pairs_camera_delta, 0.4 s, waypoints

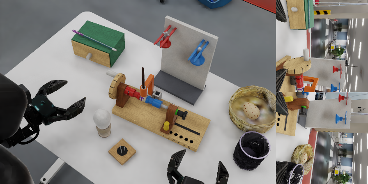R 186 167 912, 38 -65 66, 93 28 -25, 94. L -187 -15 1059, 71 -50 49, 70 54 -47, 94. Camera 967, 0 -59 -81

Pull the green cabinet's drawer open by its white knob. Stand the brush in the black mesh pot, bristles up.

R: position x=-22 y=-17 z=+7 rotation rx=+1.6 ry=+0.9 rz=+0.3 grip=-45 | L: position x=-2 y=-13 z=+13 rotation rx=-4.3 ry=-3.9 rz=+0.4 grip=-45
